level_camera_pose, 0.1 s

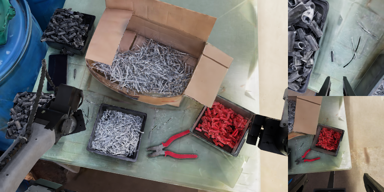R 290 581 156, 11 89 43, 97 0 -25, 93. L -235 822 247, -12 95 28, 96 4 27, 23. Camera 896, 0 92 39, 100 0 0
R573645289511589543597500475093 L441706312488595528596504527023

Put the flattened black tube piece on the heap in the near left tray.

R572645289511589543597500475093 L440708314482593532593506535023
